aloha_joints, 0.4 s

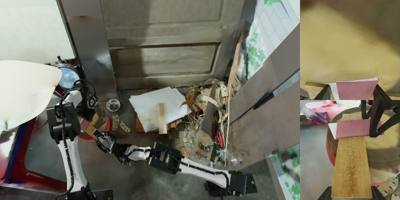R joints 66 179 127 26 15 7, 318 307 245, 59 69 -43, 76 -64 1, 49. L joints 6 153 109 -53 -9 36, 435 384 257, -15 14 -98, -51 -86 -5, 55. Camera 14 31 1307, 43 -3 -90, -10 -99 -2
[0.111, 2.670, 1.899, -0.931, -0.155, 0.627, 0.58, 1.156, 3.125, 2.215, 0.447, 0.265, 0.118, 0.52]

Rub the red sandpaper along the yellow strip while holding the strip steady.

[0.040, 2.567, 1.704, -0.932, -0.058, 0.532, 0.16, 1.156, 3.126, 2.215, 0.447, 0.265, 0.119, 0.08]
